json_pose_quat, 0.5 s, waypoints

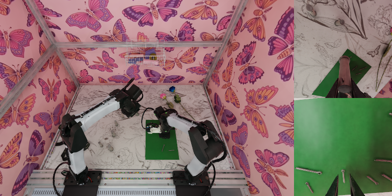R 241 -160 41, 2 5 -100, 100 -8 1, 18. L 337 17 171, 28 -19 -94, 61 -73 33, 19. Camera -126 -62 882, 63 1 -78, 0 -100 -1
{"right": {"position": [0.241, -0.160, 0.041], "rotation": [0.014, -0.736, -0.676, -0.024], "gripper": 0.018}, "left": {"position": [0.337, 0.017, 0.171], "rotation": [0.139, 0.924, 0.343, 0.100], "gripper": 0.019}}

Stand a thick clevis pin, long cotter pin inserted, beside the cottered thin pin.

{"right": {"position": [0.238, -0.168, 0.028], "rotation": [-0.003, -0.726, -0.688, 0.002]}, "left": {"position": [0.340, 0.049, 0.152], "rotation": [0.008, 0.849, 0.528, 0.008], "gripper": 0.000}}
